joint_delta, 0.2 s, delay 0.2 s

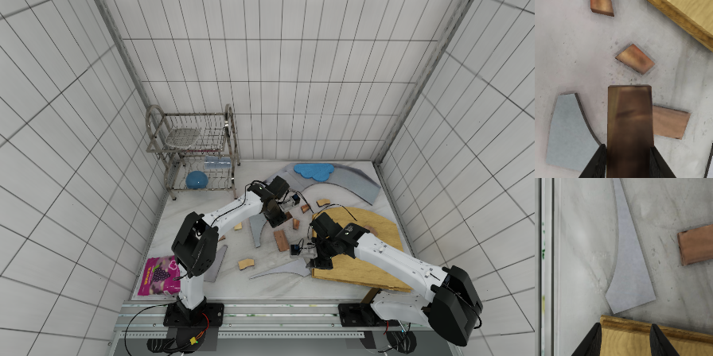R joints 40 71 48 -51 -18 -48, 155 -101 94, -1 40 -92, 100 2 0, 37. L joints -41 109 89 -51 7 21, 318 2 105, 16 -30 -94, -89 -46 0, 36. Camera -115 49 892, 64 0 -77, 0 -100 0

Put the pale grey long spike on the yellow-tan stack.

R585652499667505531522 L500500500500500500464
